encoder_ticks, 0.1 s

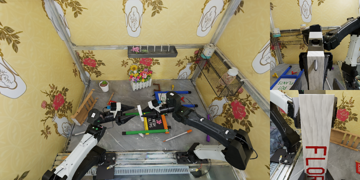R joints 38 72 52 5 -57 -19, 177 23 307, -13 98 -15, 99 15 8, 24. L joints -23 45 30 34 59 -10, 162 81 360, 13 -98 16, -99 -14 -9, 46. Camera -140 64 889, 65 0 -76, -1 -100 -1
2481,2867,2642,2103,1398,1837,24,1786,2564,2390,2435,2723,1931,46

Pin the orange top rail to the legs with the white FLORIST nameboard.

2481,2867,2642,2103,1398,1837,0,1821,2544,2378,2441,2754,1913,46
